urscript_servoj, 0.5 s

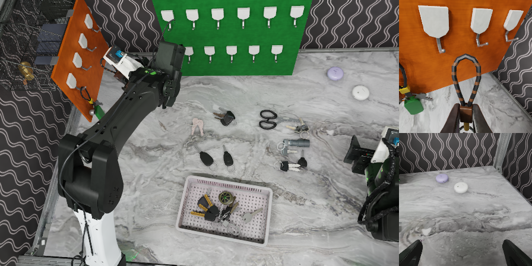R joints -2 90 14 57 6 5, 364 -343 88, 93 -16 -33, -18 -98 -4, 90. L joints -18 119 100 -39 -69 -63, 494 321 222, 44 85 -29, 90 -43 11, 14. Camera -3 -1 868, 44 13 -89, 7 -99 -11
servoj([-0.0402, 1.5670, 0.2434, 0.9917, 0.1096, 0.0829]) # right
rq_move(0) # right
servoj([-0.3081, 2.0689, 1.7372, -0.6720, -1.1966, -1.0991]) # left
rq_move(216) # left

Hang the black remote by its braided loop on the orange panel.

servoj([-0.2993, 2.0636, 1.7295, -0.6992, -1.2360, -1.0947]) # left
rq_move(228) # left
